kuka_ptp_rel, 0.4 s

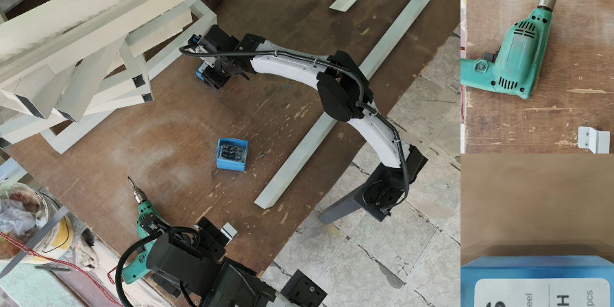R joints 9 142 118 -41 2 3, 576 -146 19, 43 4 -90, 10 -100 0, 59. L joints 12 77 100 -84 7 11, 280 270 318, 50 -1 -87, -1 -100 1, 92. Camera 182 244 1135, 17 -21 -96, -76 -65 0

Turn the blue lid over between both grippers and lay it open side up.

R: PTP_REL {A1 -0.65, A2 -4.77, A3 -1.89, A4 -1.24, A5 -3.44, A6 0.54}
R: GRIP(53.1)
